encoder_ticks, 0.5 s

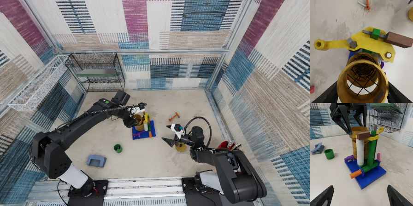R joints 7 78 10 54 -56 -11, 256 -129 128, 42 89 -14, 90 -43 -2, 82. L joints -31 97 85 -52 15 33, 330 56 168, 20 -43 -88, -92 -39 -2, 70. Camera -45 -60 794, 62 -1 -78, -3 -100 -1
2128,2938,2164,2664,1408,1923,82,1697,3156,3019,1451,2219,2422,70

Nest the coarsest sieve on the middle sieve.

2128,2938,2164,2664,1408,1923,82,1694,3159,3019,1465,2218,2422,29
